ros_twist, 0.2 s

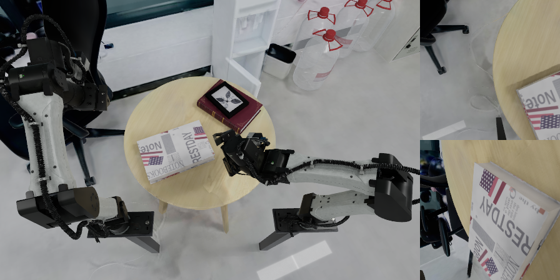R 207 -26 151, 65 45 -62, -50 -36 -79, 93. L 277 352 312, 49 -2 -87, -2 -100 1, 94. Camera -181 39 899, 49 -3 -87, -3 -100 2

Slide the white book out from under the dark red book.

finished: true
